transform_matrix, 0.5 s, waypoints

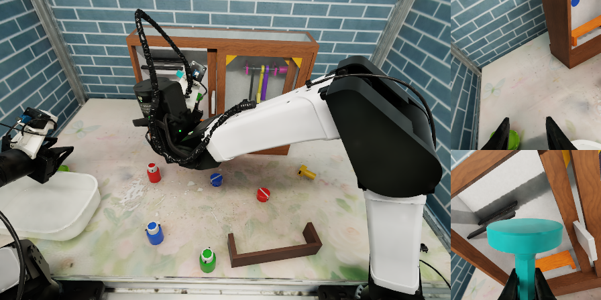R 368 91 240, 99 5 -10, 0 -88 -47, 18. L 285 368 149, 91 -20 -35, -32 -88 -34, 41. Camera -118 -12 522, 74 -2 -68, 1 -100 3
right matrix: 0.115 -0.004 0.993 0.368 -0.467 -0.883 0.051 0.091 0.877 -0.470 -0.103 0.240; gripper: 0.018
left matrix: 0.245 -0.323 0.914 0.285 -0.424 -0.884 -0.199 0.368 0.872 -0.338 -0.354 0.149; gripper: 0.041

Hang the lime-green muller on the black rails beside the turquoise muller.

right matrix: -0.098 -0.079 0.992 0.390 -0.146 -0.985 -0.093 0.079 0.984 -0.154 0.085 0.235; gripper: 0.000
left matrix: 0.573 -0.138 0.808 0.286 -0.159 -0.986 -0.056 0.424 0.804 -0.096 -0.586 0.120
